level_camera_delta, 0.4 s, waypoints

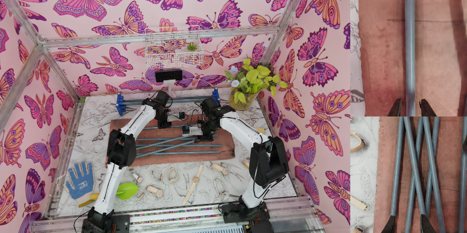R 88 820 432, -44 90 1, -13 -8 99, 30. L -44 902 563, 34 93 14, 6 13 -99, 25. Camera 943, -1 83 56, 100 1 0

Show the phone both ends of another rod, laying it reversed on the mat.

R492529527498487491501 L430465446488491502505
